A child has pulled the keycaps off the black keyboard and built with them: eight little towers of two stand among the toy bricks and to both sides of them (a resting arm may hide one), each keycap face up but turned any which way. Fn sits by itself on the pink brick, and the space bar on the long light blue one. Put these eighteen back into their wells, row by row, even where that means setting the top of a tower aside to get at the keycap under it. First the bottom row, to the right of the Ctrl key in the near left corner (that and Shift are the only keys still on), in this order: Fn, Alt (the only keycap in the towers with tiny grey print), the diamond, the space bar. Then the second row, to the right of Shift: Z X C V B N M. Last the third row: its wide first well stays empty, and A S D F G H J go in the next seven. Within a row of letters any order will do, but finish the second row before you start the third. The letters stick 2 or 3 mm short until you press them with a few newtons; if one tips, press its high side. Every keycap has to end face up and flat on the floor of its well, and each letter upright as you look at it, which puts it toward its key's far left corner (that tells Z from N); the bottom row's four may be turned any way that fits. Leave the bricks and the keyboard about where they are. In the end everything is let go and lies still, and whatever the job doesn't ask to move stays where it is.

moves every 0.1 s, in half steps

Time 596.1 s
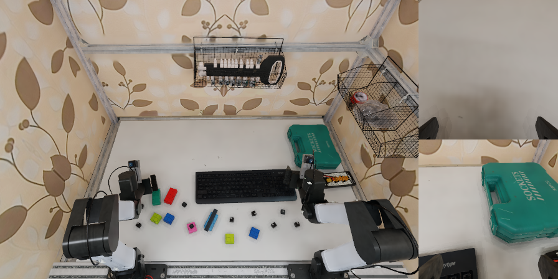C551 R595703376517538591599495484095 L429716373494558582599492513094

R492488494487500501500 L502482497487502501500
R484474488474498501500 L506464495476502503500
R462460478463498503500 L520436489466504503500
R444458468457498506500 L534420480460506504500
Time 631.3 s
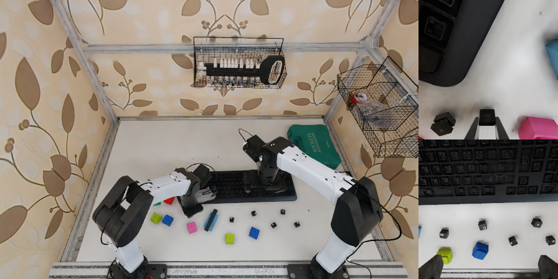C551 R548695346500600500600500499095 L481723337498600499550500414015

L500500500500500500485
L498500499500500500487
L500500500500500500487
L498500499500500500487
L500474500
L500448500
L502450501
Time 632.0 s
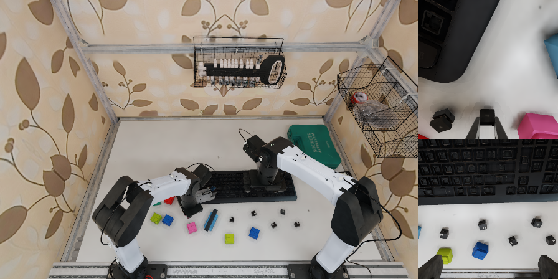C551 R548695346500600500600500499095 L481722337497600497550499414014

L504452505
L504466505
L504474505
L505476506
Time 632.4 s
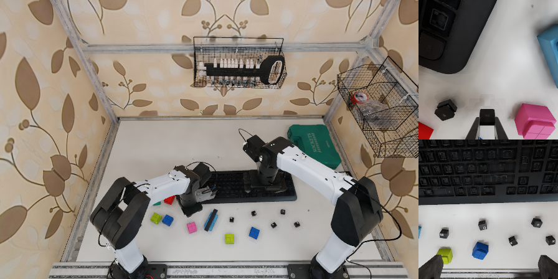C551 R548695346500600500600500499095 L480720336496600497550499414014

L506476509
L507478510505500496490
L507484507
L502494504
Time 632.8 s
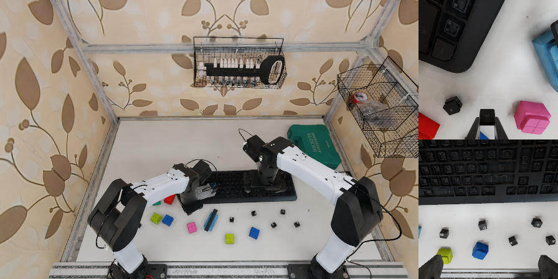C551 R548695346500600500600500499095 L481717338498600499550500414014

hold
hold
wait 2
L500472500505500489490
L502444501512500479490
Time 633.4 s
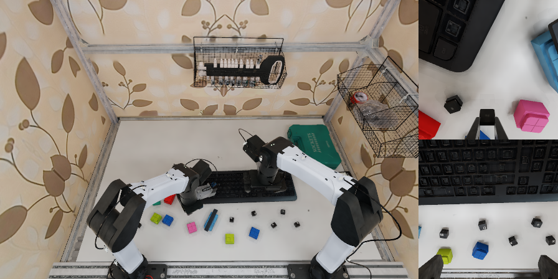C551 R548695346500600500600500499095 L482715338500600501551501414014

L502444501518500468490
L501464496517502463490
L499492492515504462490
L508500499517506456490
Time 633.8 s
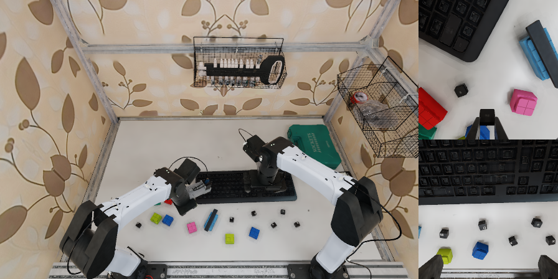C551 R548695346500600500600500499095 L480708336516598511552501415014

L515492506523508450490
L521484512528508446490
L522482513532508444490
L522482513532510444490
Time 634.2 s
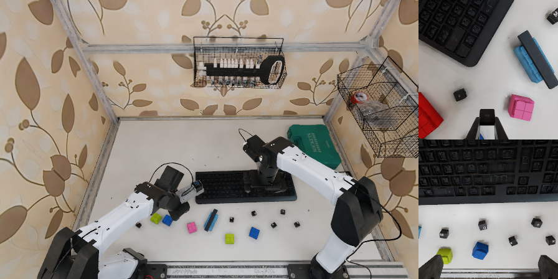C551 R548695346500600500600500499095 L479707335537590523554499416014

L521484515530510448490
L523482516529510452490
L526484516523512465490
L525484513517512476490
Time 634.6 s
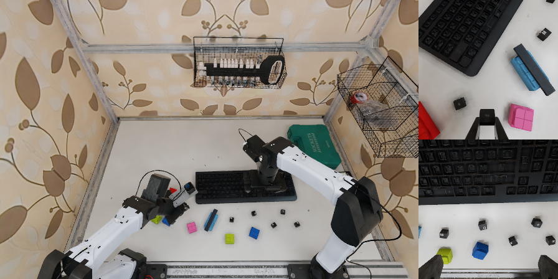C551 R548695346500600500600500499095 L479706336552580531553498415014

L522486513513510485490
L516492512510508490490
L511496508509506491490
L511498505506506492490
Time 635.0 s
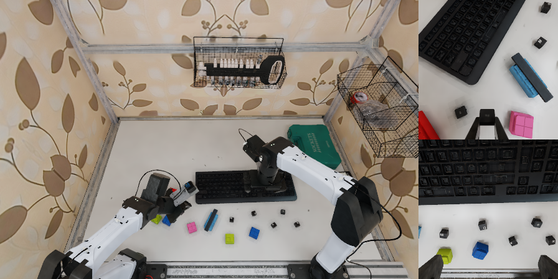C551 R548695346500600500600500499095 L481705337555577532551499414014

L507500505505504493490
L505498503
hold
hold
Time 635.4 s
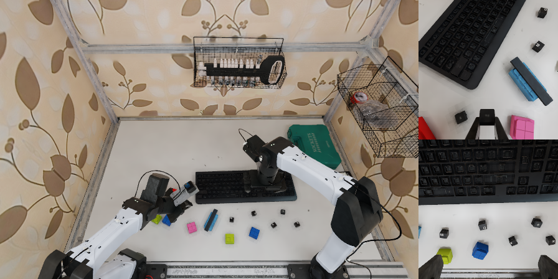C551 R548695346500600500600500499095 L482704337558574533550499413014

hold
hold
L498504499
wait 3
L498528499499500502505
L498552499
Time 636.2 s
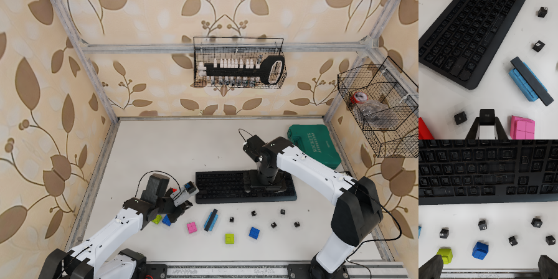C551 R548695346500600500600500499095 L481707337558575532550498413014

L500546500
L503540507
L506526516510500497500
L504526515508500499500
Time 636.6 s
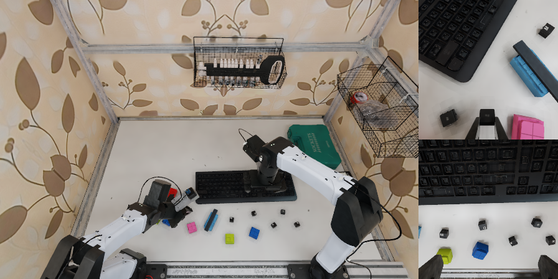C551 R548695346500600500600500499095 L481716335557576530550496413014

L504526512507500497500
L506518516510500497500
L505516513508500499500
L504506512507500497500
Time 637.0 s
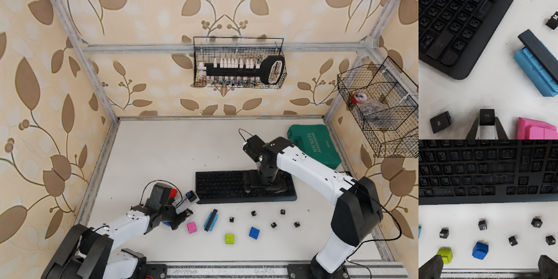C551 R548695346500600500600500499095 L481720336557576530550497413014

L504504512507500497500
L503506510507500497500
L503514507
L501514506
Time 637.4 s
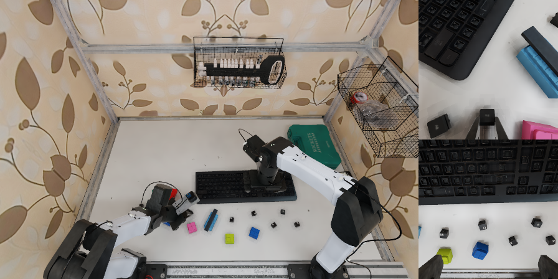C551 R548695346500600500600500499095 L481723336558576531550497413014

L501510508
L503502510
L504498508
L501498506
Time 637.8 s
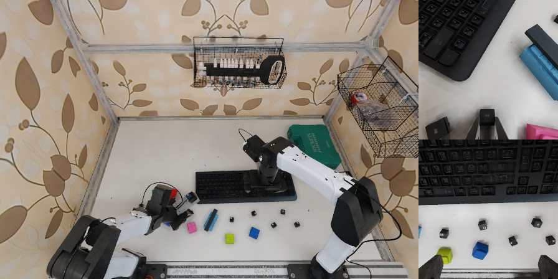C551 R548695346500600500600500499095 L481723337558575532550498413014

hold
hold
hold
L500500500500500500517
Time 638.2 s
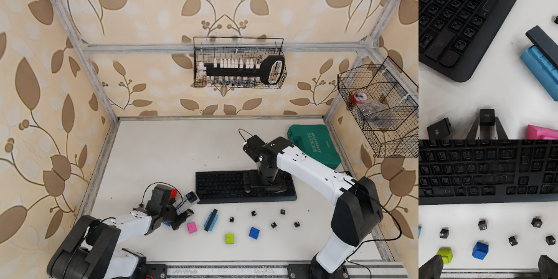C551 R548695346500600500600500499095 L481723337558575532550499413017

L498502499499500502517
L489484492499500502511
L478468487
L480438486
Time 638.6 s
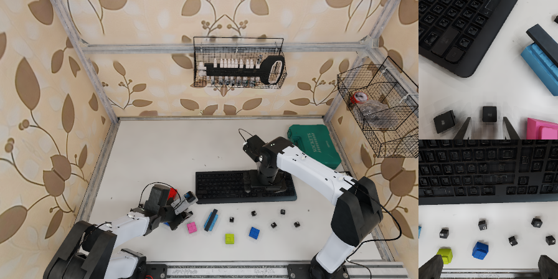C551 R548695346500600500600500499095 L480722337558575533551499414030

L491418489
L500438490494504501500
L499468487492502501500
L496498482488502504500
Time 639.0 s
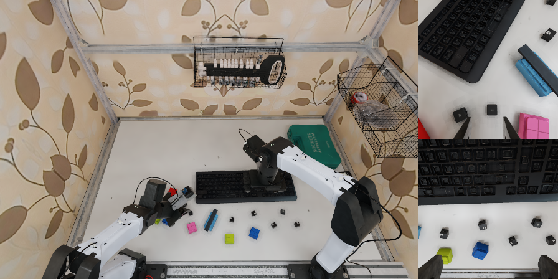C551 R548695346500600500600500499095 L479712337558574534550501413030

L496502485490500503500
L500496493
L501492498
L502490501
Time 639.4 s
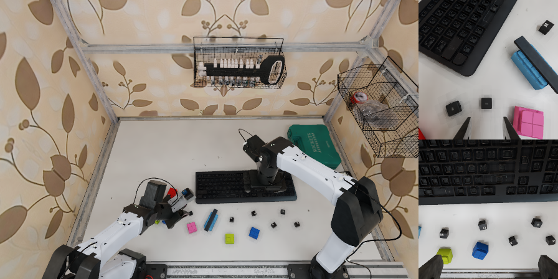C551 R548695346500600500600500499095 L478713335557576532550498413030

L502488504
L504490505
L502494504
hold
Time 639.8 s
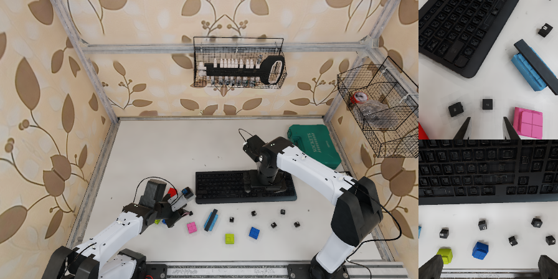C551 R548695346500600500600500499095 L478712336558575532550499413030

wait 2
L503500502493500510506
L507500505488500521506
L510508507481500533500
L506524502476498544500
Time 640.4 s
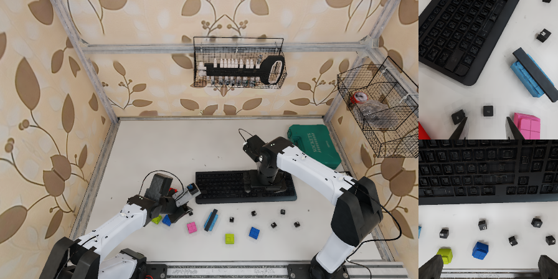C551 R548695346500600500600500499095 L482709338553580528547499412035

L495540497471494551500
L486544495471492555500
L480546493471492555500
L477542491473492552500
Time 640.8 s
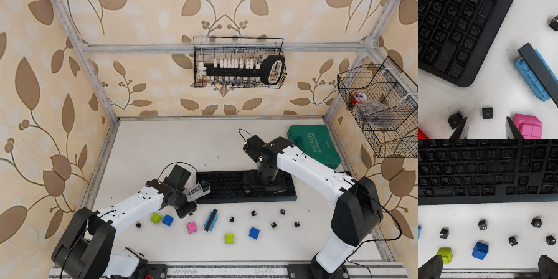C551 R548695346500600500600500499095 L484712339536591518547498412035

L474536489479494544500
L472534485479494544500
L472534485478496545500
L475530487481496541500
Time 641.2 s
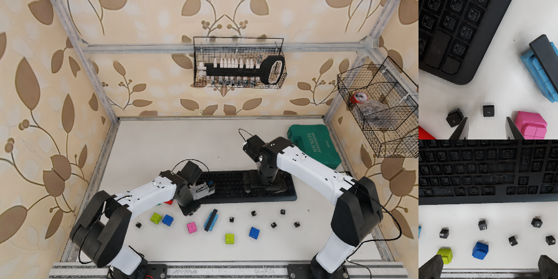C551 R548695346500600500600500499095 L484716339518598508548498412036

L472530485481498541500
L471526482481498541500
L474522484484498533500
L474518484487498525500
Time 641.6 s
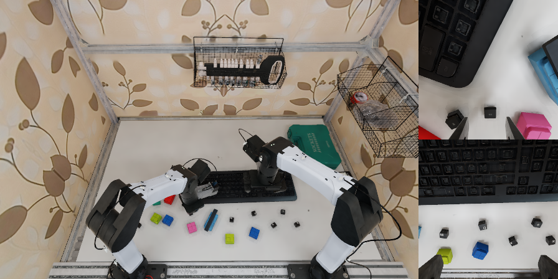C551 R548695346500600500600500499095 L484718340506600502548499412036

L471514482492498519500
L474512484494498515500
L479512488495498514500
L481512489496498512500
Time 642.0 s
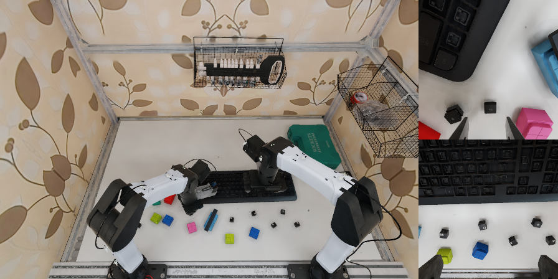C551 R548695346500600500600500499095 L483718339503600501549499413036

L485512490496500509500
L490510490497500508500
L493506493
L495504494
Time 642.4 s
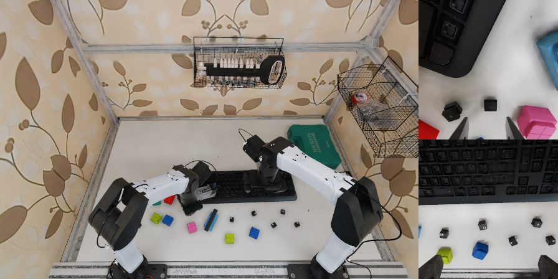C551 R548695346500600500600500499095 L481719338499600500549500413036

L496504495
L498504496
L498504496
hold
hold
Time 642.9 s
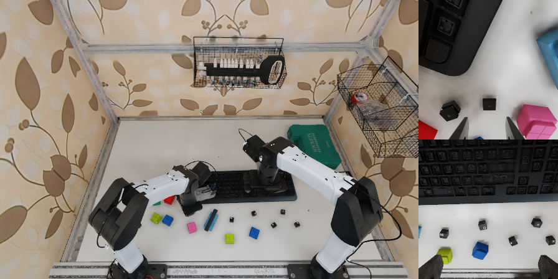C551 R548695346500600500600500499095 L481719337498600499549500413036

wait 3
L502508501
L503514500
L504520498
L504520501
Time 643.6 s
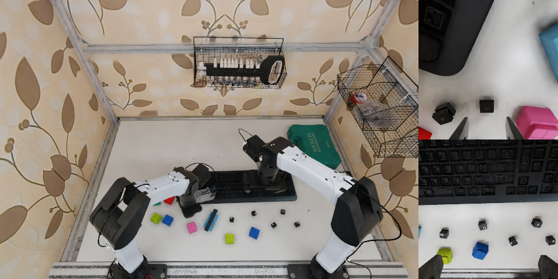C551 R548695346500600500600500499095 L480721336497600498549499413036

L505518503
L505516506
L507514507
L507510507
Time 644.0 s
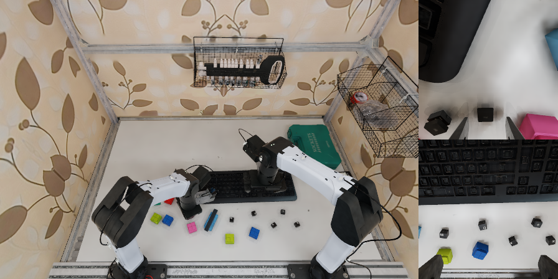C551 R548695346500600500600500499095 L480724336497600498549499413036

L505506506
L505502506
L505500503
L505500503
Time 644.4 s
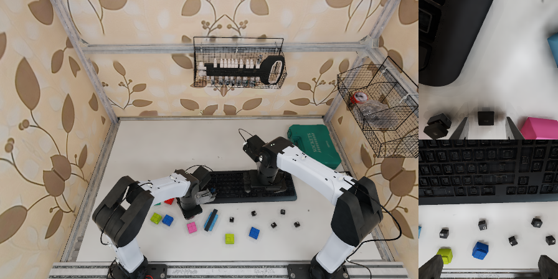C551 R548695346500600500600500499095 L480724336497600498549500413036

L505500503
L502500504
hold
hold
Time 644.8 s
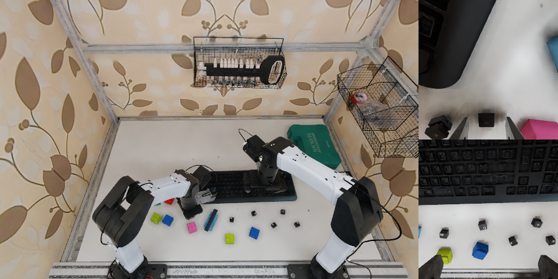C551 R548695346500600500600500499095 L481724336498600499549500413036

hold
hold
L500500500500498500465
L500500500500498500465
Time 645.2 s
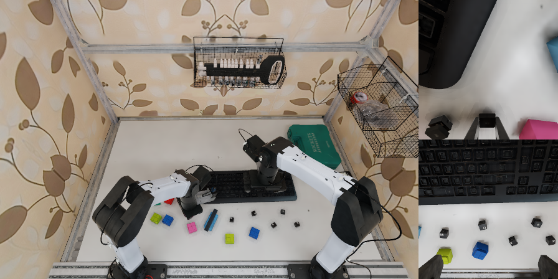C551 R548695346500600500600500499095 L481724337498600499549500413015

L500500500500498500485
L500500500500500500487
L500500500500500500487
L500500500500500500487
L500474500
L500448500
L502448501
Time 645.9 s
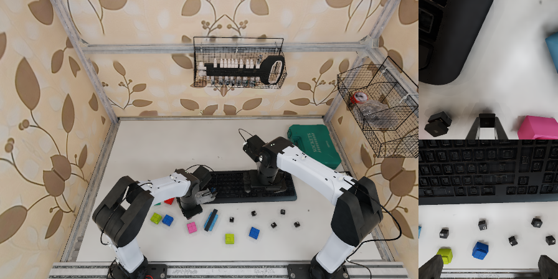C551 R548695346500600500600500499095 L481723336497600498550499413014

L504454505
L502468504
L502476501
L504476505
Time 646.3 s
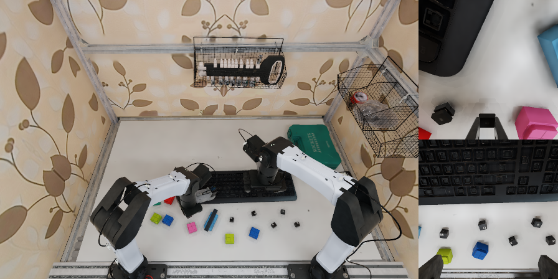C551 R548695346500600500600500499095 L480721336497600497550499413014

L505476506
L505480506
L504486505
L502494501
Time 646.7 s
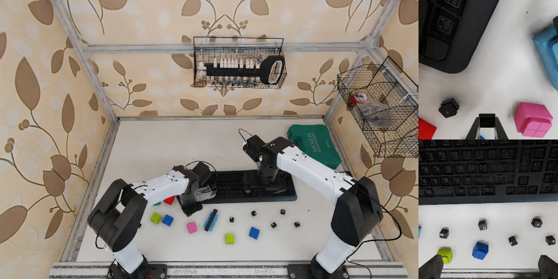C551 R548695346500600500600500499095 L481718337498600499550500413014

hold
hold
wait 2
R526496494 L502492504502488501490
R551494487 L504484505505476503490
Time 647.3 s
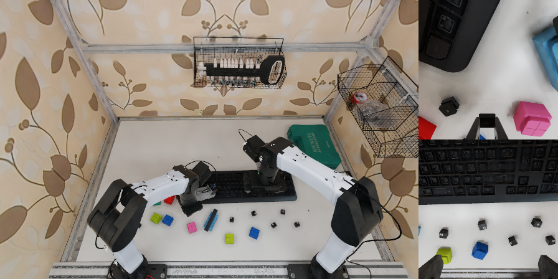C551 R549695346500600499600500499095 L481717337498600499552500415014

R576494480 L506478509507468505490
R588490479 L507478510507466505490
R588492479 L506478512507464505490
R588500479503494502500 L508484516507464505490
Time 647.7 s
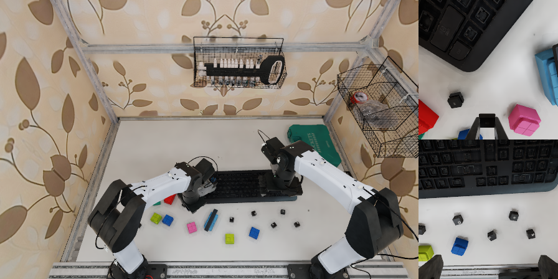C551 R563695342501600499600499496095 L483713339497600503565504424014

R586504480502494501500 L510490517505464506490
R584508481502494501500 L510496517505464506490
R582512482503492502500 L512504518504462508490
R582516482504492501500 L511512520503460510490
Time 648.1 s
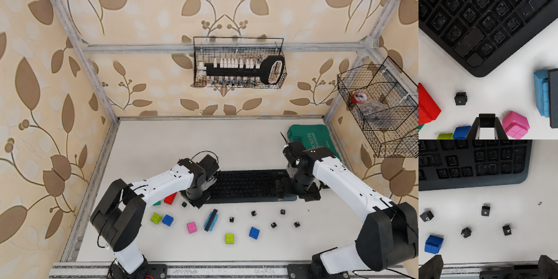C551 R575697339501600497600499495095 L486710342497600507575507434014

R569516485506490502500 L509514519503464510490
R553522491506490502500 L511516523504460508490
R541530497506490502500 L514516525507456507490
R524524500506490502500 L518520530509452509490
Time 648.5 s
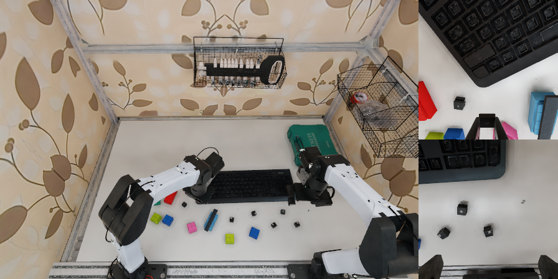C551 R586701335500600497600500496095 L490710346493599510587511452014

R513512506506492502500 L518524533510450507490
R503498510507494500500 L515530530511448508490
R501496508507496500500 L512534528510452507490
R501496506506498502500 L508532523510460507490
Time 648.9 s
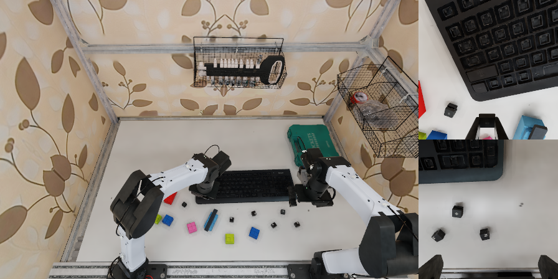C551 R587703336500600498600500498095 L494712350489599513595514474014

R502496504 L504532518508466506490
R500496503 L502532514509468504490
L504532515509470504490
L504534515509474504490
